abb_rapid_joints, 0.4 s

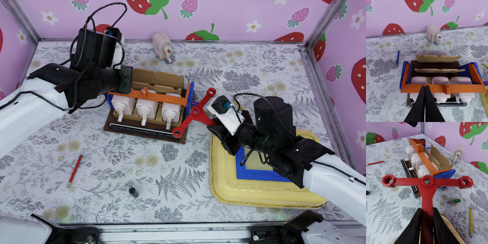R joints 26 65 33 -5 -18 -18, 280 -107 149, 54 62 -56, 78 -62 6, 20. L joints -26 91 72 -28 -10 -11, 411 145 197, 69 -14 -71, -18 -98 2, 0. Camera 0 -3 696, 47 -3 -88, -2 -100 3
T_ROB_R: MoveAbsJ [26.4,65.4,33.5,-4.9,-18.3,-17.6], vmax, fine, tool0;
T_ROB_R: g_MoveTo 19.7;
T_ROB_L: MoveAbsJ [-25.7,90.8,72.3,-27.6,-10.2,-10.8], vmax, fine, tool0;
T_ROB_L: g_MoveTo 0.0;

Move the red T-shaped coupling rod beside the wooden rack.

T_ROB_R: MoveAbsJ [33.1,72.3,36.7,-4.4,-30.8,-30.9], vmax, fine, tool0;
T_ROB_R: g_MoveTo 0.0;
